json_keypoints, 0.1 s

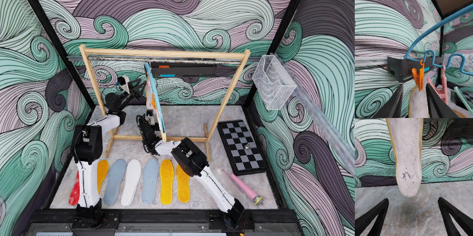R 519 85 145, 100 -5 -3, -5 -100 -3, 91. L 591 131 338, 66 -65 37, -71 -70 3, 42. Camera -129 -61 880, 65 0 -76, 0 -100 0
{"right": {"points": [398.8, 90.8, 149.3, 521.3, 140.7, 146.7, 515.8, 29.5, 143.8]}, "left": {"points": [511.5, 209.7, 293.7, 569.0, 109.5, 338.4, 613.0, 153.1, 336.7]}}

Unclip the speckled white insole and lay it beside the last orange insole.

{"right": {"points": [413.8, 96.3, 146.6, 534.5, 150.8, 148.3, 533.2, 38.9, 145.2]}, "left": {"points": [518.3, 208.8, 284.2, 575.6, 108.2, 329.0, 620.7, 152.4, 325.9]}}
